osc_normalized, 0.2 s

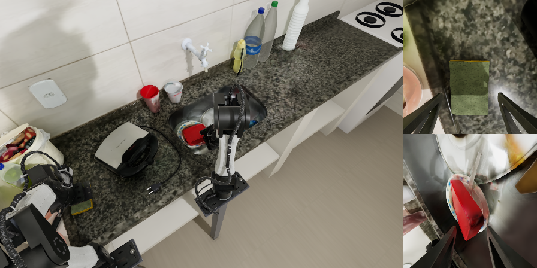R 281 -332 94, 65 11 -75, -75 -3 -65, 52. L 282 239 164, 32 -7 -95, -20 -98 1, 94. Camera -211 -8 967, 49 -30 -82, -55 -84 -1

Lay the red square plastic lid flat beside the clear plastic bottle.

[0.027, 0.021, -0.071, 0.017, 0.016, 0.016, -0.12, 0.002, -0.002, -0.042, -0.001, 0.005, -0.002, -1.00]
